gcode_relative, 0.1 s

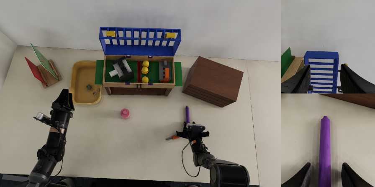R 327 -289 12, 75 5 -66, 5 -100 -2, 40. L 379 264 305, 100 -6 -5, 5 0 100, 37. Camera 195 -3 1002, 28 -2 -96, 5 -100 3

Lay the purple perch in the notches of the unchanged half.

T1 G91 G1 X0.0 Y0.0 Z0.0 A0.0 B0.0 C0.0 S40.3
T2 G91 G1 X0.0 Y0.0 Z0.0 A0.0 B0.0 C0.0 S38.4
